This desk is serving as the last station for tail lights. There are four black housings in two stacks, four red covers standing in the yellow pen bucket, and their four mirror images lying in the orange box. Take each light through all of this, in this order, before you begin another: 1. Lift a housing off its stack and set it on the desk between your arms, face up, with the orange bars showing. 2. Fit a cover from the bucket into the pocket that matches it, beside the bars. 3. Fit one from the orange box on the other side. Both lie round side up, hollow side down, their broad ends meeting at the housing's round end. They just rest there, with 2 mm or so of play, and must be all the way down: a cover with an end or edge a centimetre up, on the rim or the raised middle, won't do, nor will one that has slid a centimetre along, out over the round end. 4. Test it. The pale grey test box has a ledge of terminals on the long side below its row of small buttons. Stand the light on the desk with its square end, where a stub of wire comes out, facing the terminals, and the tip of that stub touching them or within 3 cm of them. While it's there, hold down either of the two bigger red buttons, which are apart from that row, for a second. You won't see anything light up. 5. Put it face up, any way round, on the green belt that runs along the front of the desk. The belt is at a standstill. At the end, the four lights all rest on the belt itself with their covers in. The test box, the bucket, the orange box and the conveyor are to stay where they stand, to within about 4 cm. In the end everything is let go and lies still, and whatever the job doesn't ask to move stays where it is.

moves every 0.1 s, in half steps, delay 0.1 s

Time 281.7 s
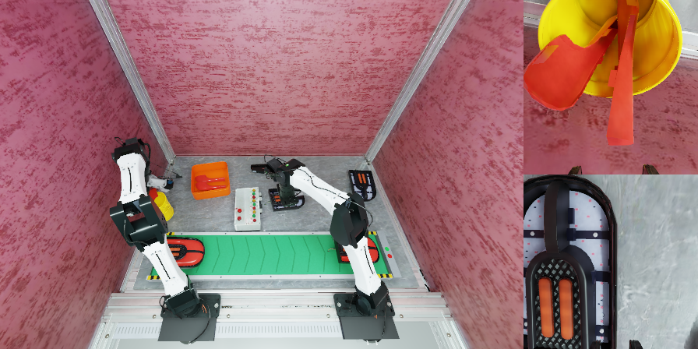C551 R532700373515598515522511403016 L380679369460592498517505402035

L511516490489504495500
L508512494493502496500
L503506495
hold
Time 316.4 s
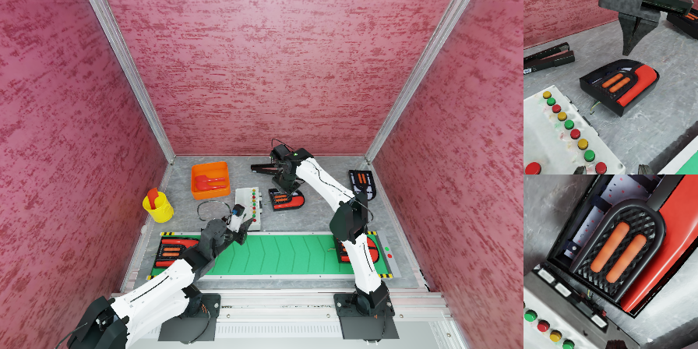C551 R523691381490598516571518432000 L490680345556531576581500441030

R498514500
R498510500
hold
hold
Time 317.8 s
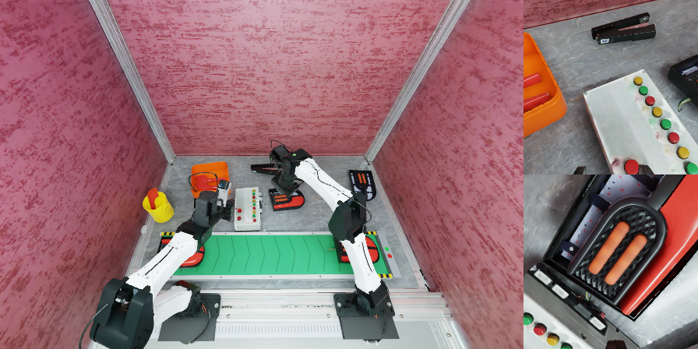C551 R523693381490599514571517432000 L468680367527552581595500468030

L413500582463474508500
L413504580462474505500
L414508578462474505500
L417512575462474503500
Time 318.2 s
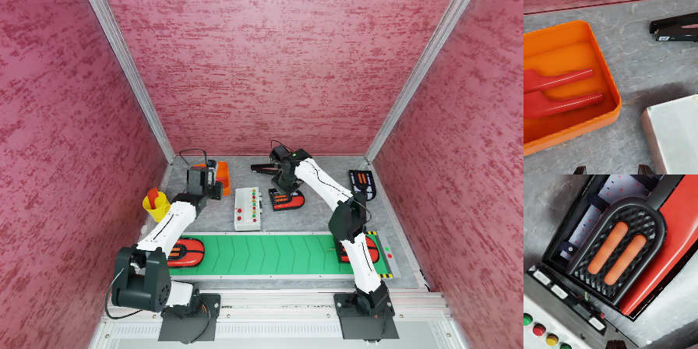C551 R523693381490599514571517431000 L453678383511566574599500485030

L416518571462474503500
L428522553467476502500
L439524539471478501500
L464520514479486501500
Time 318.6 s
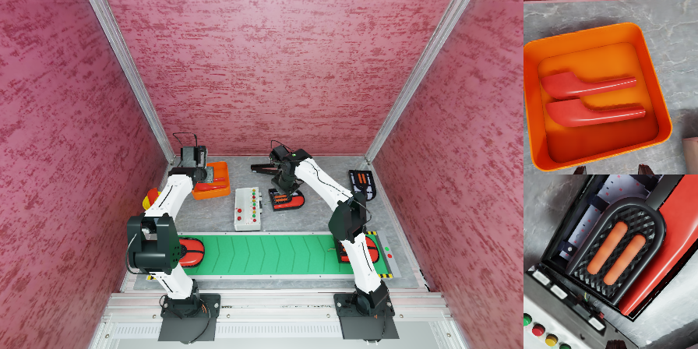C551 R523693381490599514571517431000 L441679397502576565600500498030

L481514502485492501500
L491508496492496500500
L494504501494496499500
L495500505
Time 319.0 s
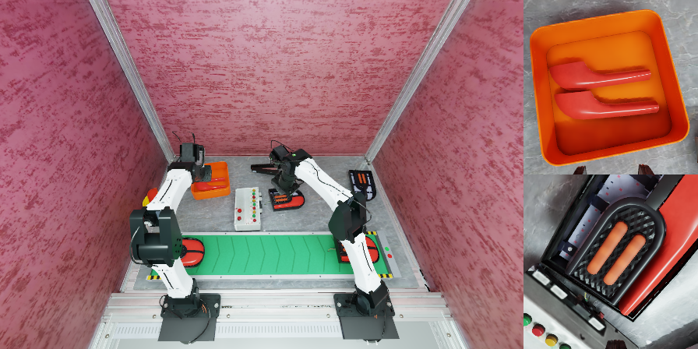C551 R523693381490599514571516431000 L438681397499580559600500501030

L494498507
L494500507
L495504503
L496504499
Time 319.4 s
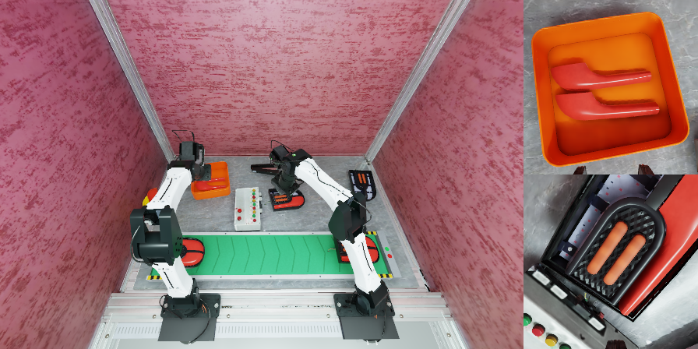C551 R523693381490599514571516431000 L438681398499581559600500502030

hold
hold
hold
hold
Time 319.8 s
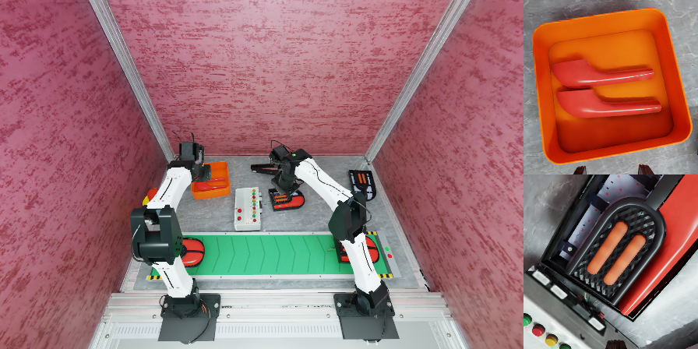C551 R523693381490599514571516431000 L438681398499581558600500503030

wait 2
L504504507497490493500
L510508511495482486500
L515518516489468475500
L517526514484458470500
L521534515480446462500
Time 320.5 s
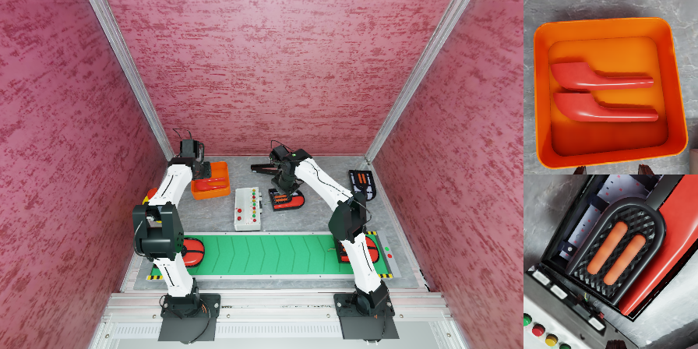C551 R523693381490599514571516431000 L437682402498583556598491516030

L526538512477436458500
L531544509474430455500
L532548505472424454500
L531550499471420458500
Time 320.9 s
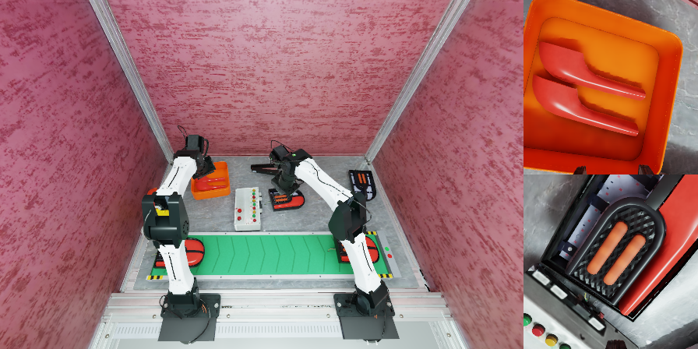C551 R523693381490599514571516431000 L440687406499587549587477543030

L532554495468418460500
L533554489468416462500
L532556487467414466500
L529558480466414469500
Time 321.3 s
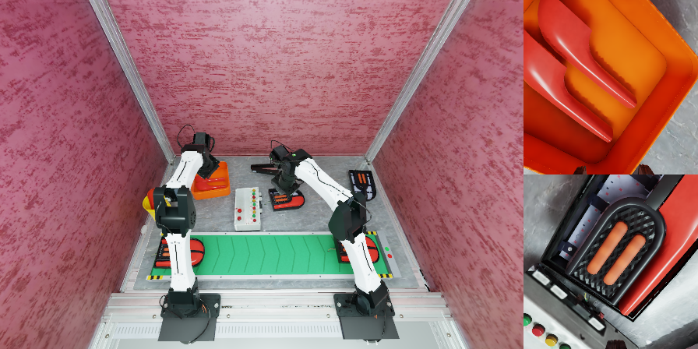C551 R523693381490599514571516431000 L443693410500592538557469576030

L530558478468414472500
L527556473468422478500
L523552471469428483500
L519544470473438485500
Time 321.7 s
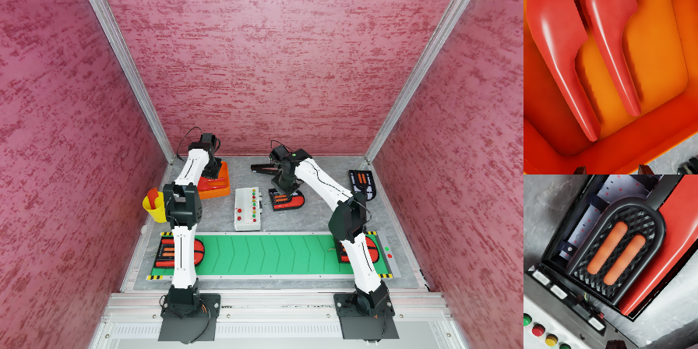C551 R523693381490599514571516431000 L446700411500596528518473594030

L517540469476446490500
L514530468479464495500
L513522472484480498500
L510516476487492501500
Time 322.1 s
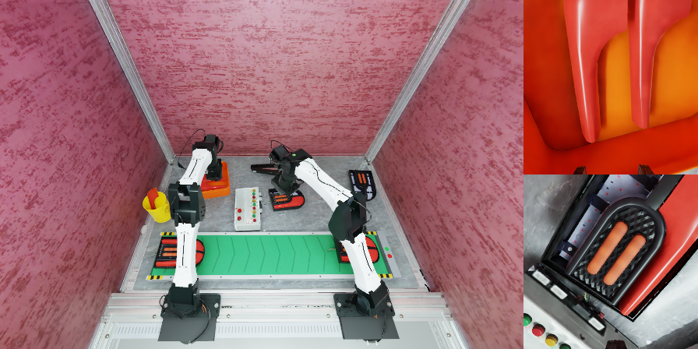C551 R523693381490599514571516431000 L448704410500598521492479597030

L507514477489496502500
L507514477489500502500
L507514477489500502500
L507512479489502502500
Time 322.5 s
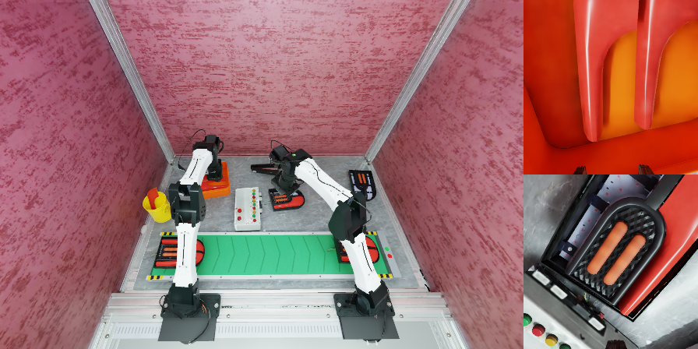C551 R523693381490599514571516431000 L448704410500598521490480597030

L504512482491502502500
L501512488494500501500
L497510493
L497508497
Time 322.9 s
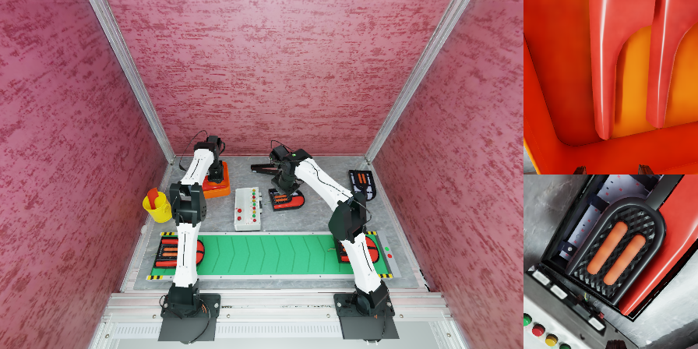C551 R523693381490599514571516431000 L449705408500599517490483598030

L498504500
hold
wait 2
L501522502
L503542505501502502500
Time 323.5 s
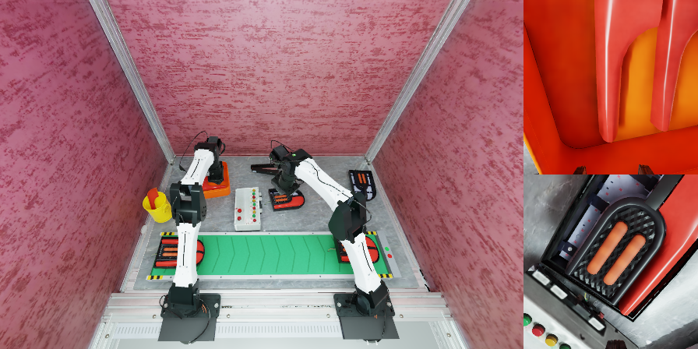C551 R523693381490599514571516431000 L449706407500599516490484598030

L504556509
L502552519
L504542528508500500500
L504540528508500500500
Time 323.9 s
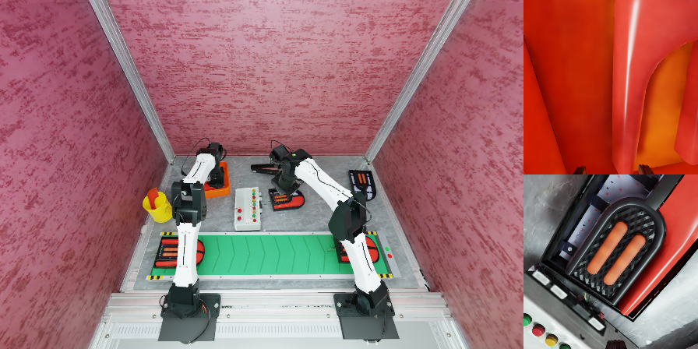C551 R523693381490599514571516431000 L449715406499599513490487599030

L502536525508500500500
L502530519506500499500
L503518515506500499496
L502510511
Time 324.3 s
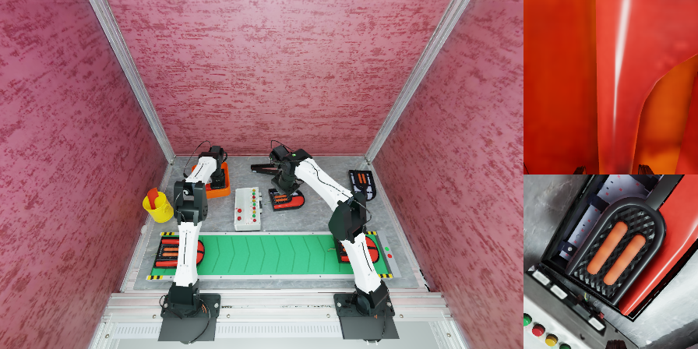C551 R523693381490599514571516431000 L449721408499599515490485598030

L502502509
L500500508
L502500509
L502500509
L503500507
L501500504
L501500504502502500473
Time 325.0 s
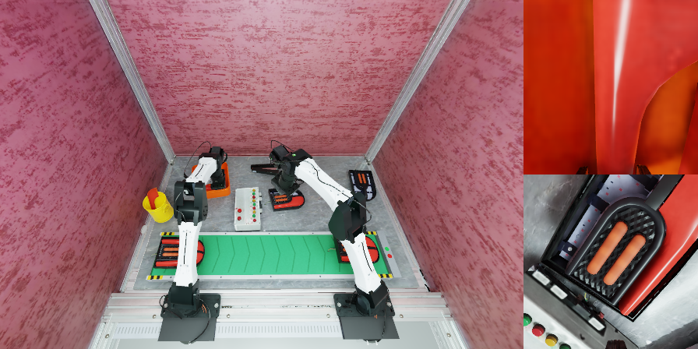C551 R523693381490599514571516431000 L449722409499599515490485598027

L501500504502502500473
L501498502502502500483
L500498500500500500483
L501498496498500500483
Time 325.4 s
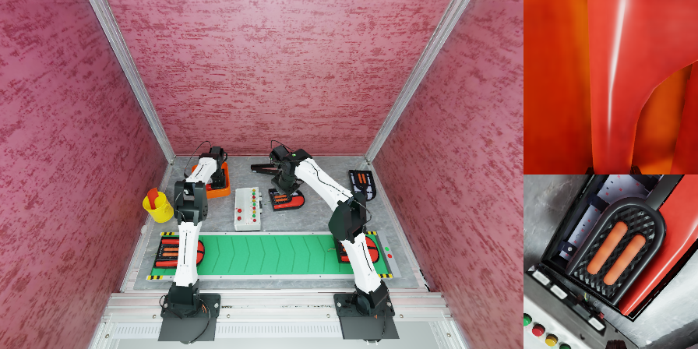C551 R523693381490599514571516431000 L449722410499598517490483598018

L500484492
L501470486
L502446484
L503422480
L502392482
L503362495
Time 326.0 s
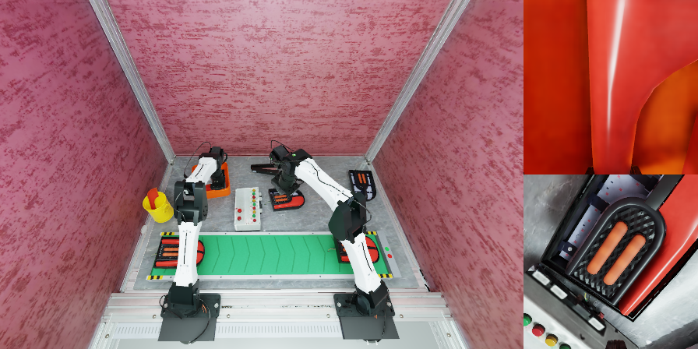C551 R523693381490599514571516431000 L449720407499599513490487599018

L504358501508502500490
L502378492
L501424480
L501458478
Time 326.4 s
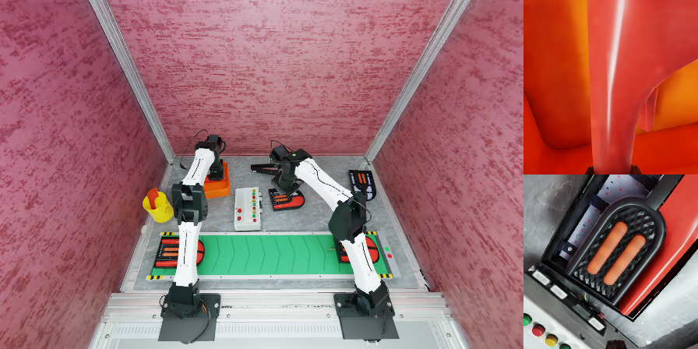C551 R523693381490599514571516431000 L449704410499598519490481598018

L501478480
L501480488
L501478496
L502478499
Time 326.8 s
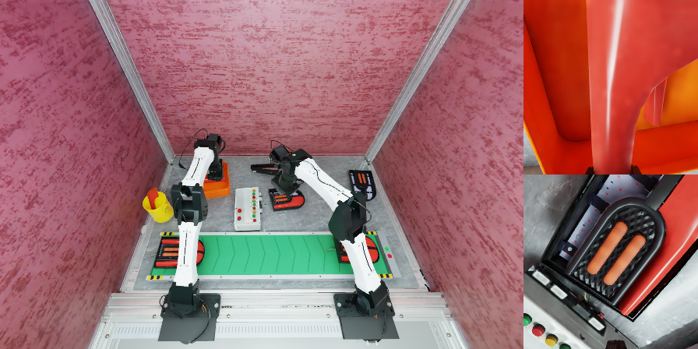C551 R523693381490599514571516431000 L449703408499599515490485598018

L502478500
L502486500
L500490500
L500492500
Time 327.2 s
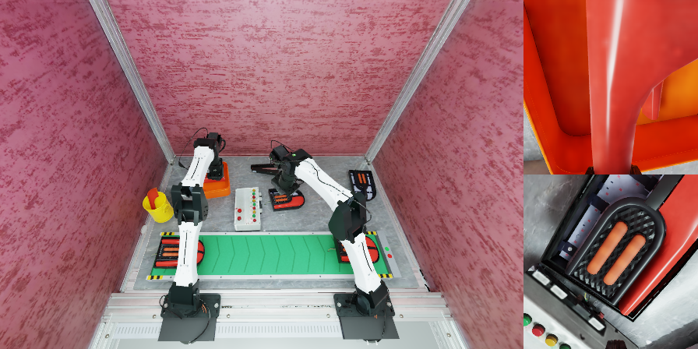C551 R523693381490599514571516431000 L449701408499599516491484598018

L500494502
L500496502
L500496502
L500496502
L500496502
L500496502
L500496502
L500496502
L500496502
L500496502
L500496502
hold
L500496502
L500496502
hold
R506482499510492502534 L512492491500512500490
R511464498517482506534 L525486479500526502490
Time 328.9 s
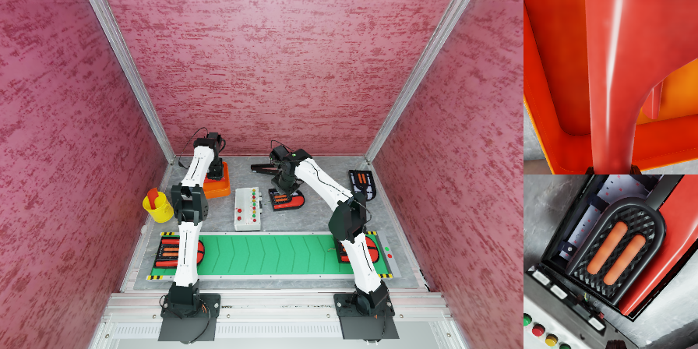C551 R523694381491599514571516432012 L449701408499599516492484598018

R520436492533466508522 L546480461497548503490
R521406499546454513500 L561476449495562505490
R530398493558446514500 L572478439494576507490
R534400494567442512500 L574486431492584506490
